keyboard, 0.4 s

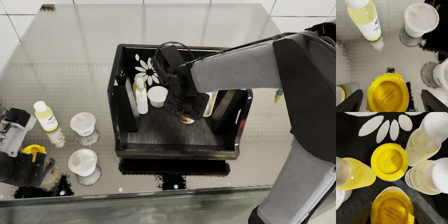R 87 501 446, 21 82 52, 92 1 -39, 52. L -289 508 272, 16 78 60, 97 -2 -22, 86. Camera 556, 4 76 64, 100 -5 0

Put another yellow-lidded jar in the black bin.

R> w1 x41 L> w1
